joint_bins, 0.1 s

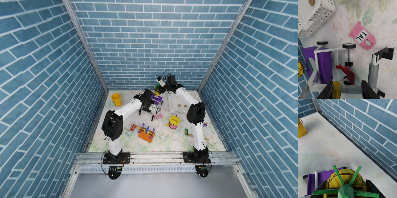R joints 19 131 126 -32 -24 -19, 567 -28 209, 54 63 -56, 76 -65 1, 60. L joints -33 105 88 -43 9 86, 373 39 150, 34 -39 -86, -77 41 -49, 44. Camera -138 74 864, 65 -1 -76, -1 -100 1

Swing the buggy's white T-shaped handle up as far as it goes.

128 128 129 128 128 128 134 128 128 128 128 128 128 119
